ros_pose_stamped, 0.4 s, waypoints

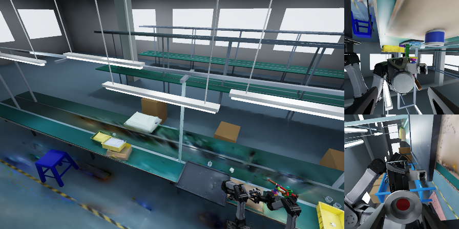R 283 108 148, -1 100 -3, -11 -3 -99, 55. L 268 180 139, 19 -92 -35, 98 22 -2, 79. Camera -861 589 1754, 80 25 -54, 30 -95 0
right_pose: {position: {x: 0.2825, y: 0.1083, z: 0.1482}, orientation: {x: -0.718, y: 0.037, z: 0.044, w: 0.694}}
right_gripper: {position: 0.0549}
left_pose: {position: {x: 0.2678, y: 0.1801, z: 0.1392}, orientation: {x: 0.509, y: 0.644, z: -0.365, w: 0.439}}
left_gripper: {position: 0.0787}

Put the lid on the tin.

right_pose: {position: {x: 0.2775, y: 0.0817, z: 0.1637}, orientation: {x: -0.752, y: 0.082, z: 0.010, w: 0.655}}
right_gripper: {position: 0.0142}
left_pose: {position: {x: 0.2610, y: 0.1882, z: 0.1429}, orientation: {x: 0.608, y: 0.579, z: -0.240, w: 0.487}}
left_gripper: {position: 0.0897}
